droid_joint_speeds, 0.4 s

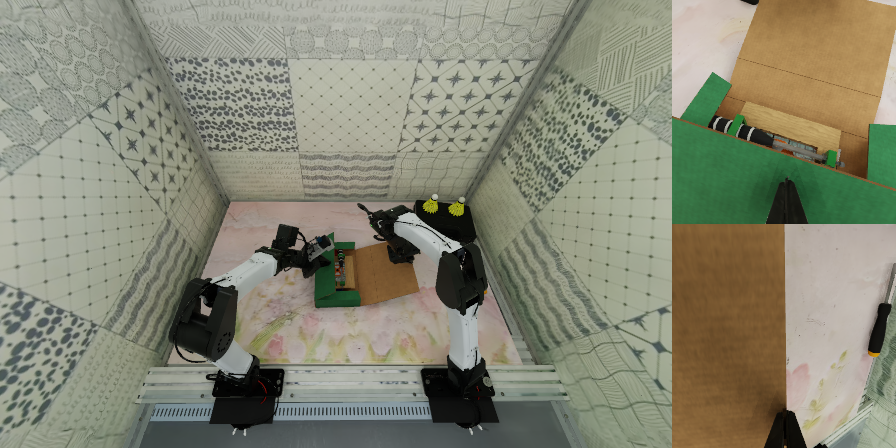R joints 26 121 105 -87 28 28, 356 -217 109, 1 -51 -86, 3 -86 51, 2. L joints -18 92 57 -16 43 39, 333 81 126, 21 -79 -58, -95 -30 6, 0. Camera -94 53 859, 63 0 -77, 0 -100 0

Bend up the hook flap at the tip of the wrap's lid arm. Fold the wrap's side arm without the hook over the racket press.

[0.03, 0.03, 0.01, -0.03, 0.04, 0.06, 0.76, -0.13, 0.21, -0.02, 0.15, -0.16, -0.04, 1.00]
